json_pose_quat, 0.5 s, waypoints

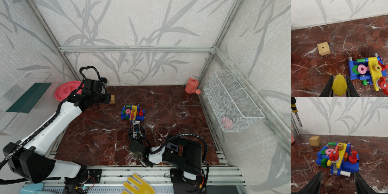R 260 6 125, 98 18 -9, 17 -98 -4, 56. L 406 183 249, 70 -16 -70, -21 -98 2, 17. Camera -53 -57 797, 64 0 -77, 0 -100 0
{"right": {"position": [0.260, 0.006, 0.125], "rotation": [0.075, -0.738, -0.049, -0.669], "gripper": 0.056}, "left": {"position": [0.406, 0.183, 0.249], "rotation": [0.048, 0.917, -0.093, 0.386], "gripper": 0.017}}

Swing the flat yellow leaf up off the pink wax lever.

{"right": {"position": [0.287, 0.040, 0.082], "rotation": [-0.033, -0.726, 0.038, -0.686]}, "left": {"position": [0.392, 0.217, 0.231], "rotation": [0.038, 0.925, -0.102, 0.364], "gripper": 0.011}}
